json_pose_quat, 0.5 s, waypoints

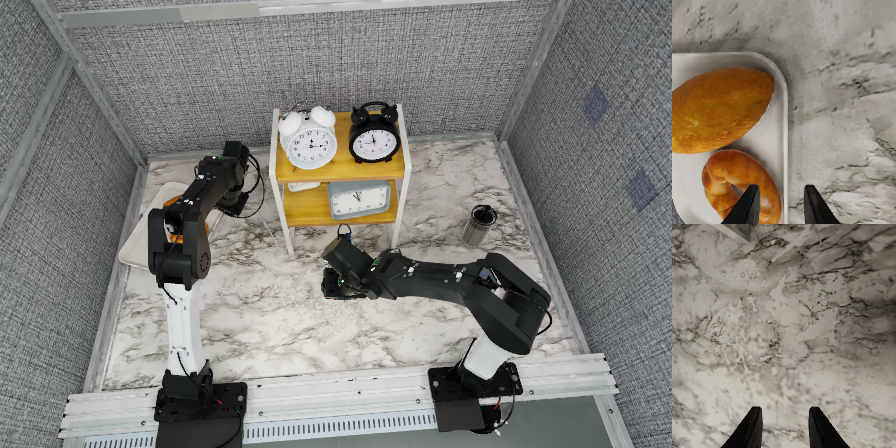R 229 4 76, 30 44 -85, 9 -90 -43, 29. L 491 287 68, 25 37 -90, -31 -85 -43, 28. Camera -182 -6 997, 54 -2 -84, -6 -100 -2
{"right": {"position": [0.229, 0.004, 0.076], "rotation": [0.227, -0.961, -0.012, -0.156], "gripper": 0.029}, "left": {"position": [0.491, 0.287, 0.068], "rotation": [0.209, -0.956, 0.184, -0.088], "gripper": 0.028}}

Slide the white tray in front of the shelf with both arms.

{"right": {"position": [0.228, 0.004, 0.076], "rotation": [0.228, -0.961, -0.012, -0.156], "gripper": 0.028}, "left": {"position": [0.504, 0.303, 0.025], "rotation": [0.209, -0.956, 0.182, -0.092], "gripper": 0.027}}
